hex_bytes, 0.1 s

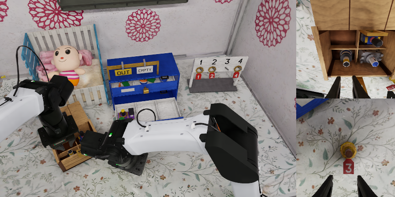R -50 683 325, 9 94 32, 94 2 -33, 42. L -259 643 364, 0 100 0, 85 0 52, 21. Camera 745, 0 76 66, 100 0 0

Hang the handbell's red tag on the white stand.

7F97FB80080080080086D800800800800800800C5C
